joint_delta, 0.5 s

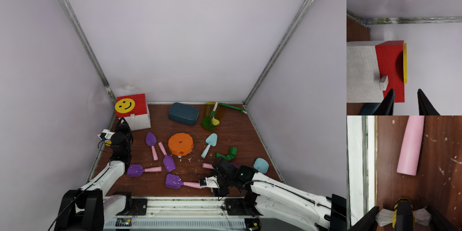R joints 48 58 26 -42 -14 -43, 92 -142 30, -1 34 -94, 100 4 0, 65. L joints 0 69 25 44 -17 -89, 381 352 236, 96 29 0, 0 -1 100, 36. Camera -49 63 800, 64 1 -77, 0 -100 -1

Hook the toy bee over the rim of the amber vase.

R454486596390498500460 L500500500500500500501
